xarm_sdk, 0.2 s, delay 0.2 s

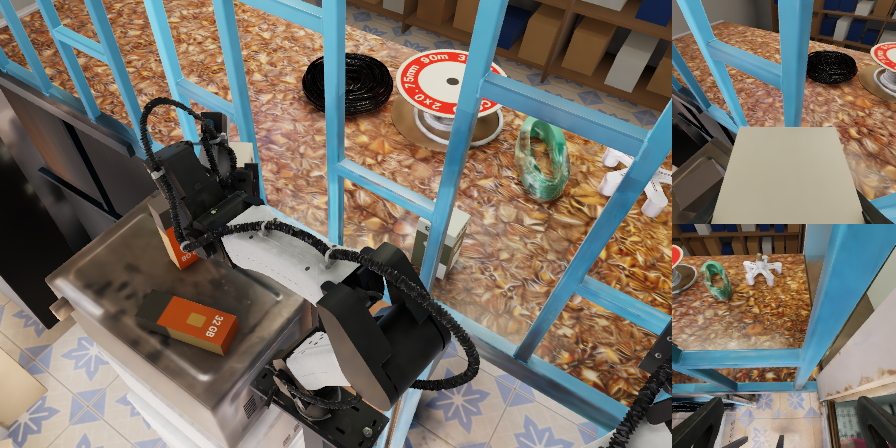R 188 -218 325, 83 -2 -55, -2 -100 0, 94. L 160 453 238, 76 52 -39, 56 -83 -1, 68. Camera -231 -22 828, 52 36 -78, 57 -82 0
right.set_servo_cartesian([188.0, -217.7, 325.1, -179.6, -56.4, -1.7])
right.set_gripper_position(850)
left.set_servo_cartesian([160.0, 452.6, 238.3, -178.7, -67.2, 32.6])
left.set_gripper_position(617)

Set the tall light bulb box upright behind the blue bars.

right.set_servo_cartesian([188.0, -217.6, 325.1, -179.6, -56.4, -1.7])
left.set_servo_cartesian([175.4, 442.0, 246.2, -178.8, -68.2, 28.4])
left.set_gripper_position(577)
